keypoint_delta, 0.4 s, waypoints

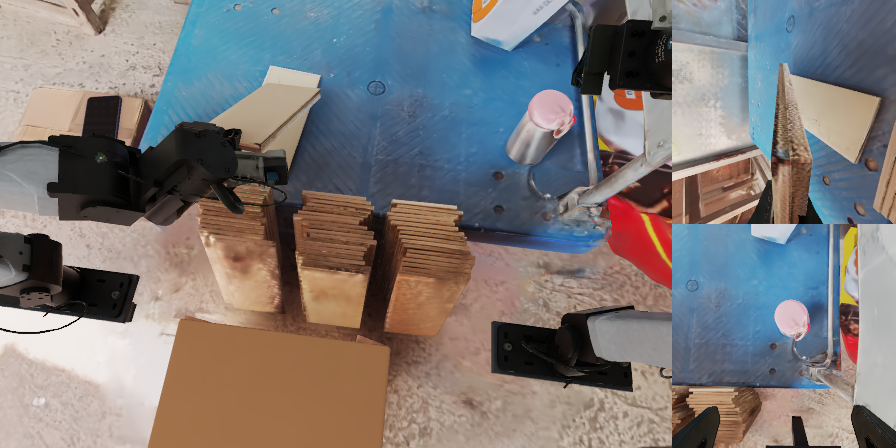R 332 403 342, 6 89 45, 99 -1 -11, 92. L -148 542 352, 29 53 80, -1 84 -55, 14. Camera 717, 0 93 37, 100 0 0

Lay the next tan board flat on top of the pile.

R500500500 L510546532481467529484488509
